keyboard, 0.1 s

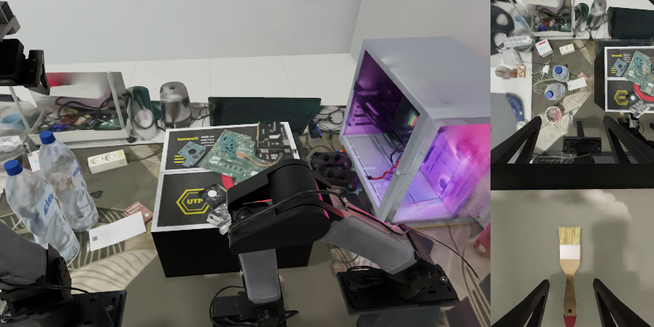R 35 800 321, -3 94 34, 100 0 8, 65. L -400 294 505, -6 88 47, 99 2 10, 92. Camera 820, 0 68 73, 100 0 0

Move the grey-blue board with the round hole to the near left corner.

R> r24 z27
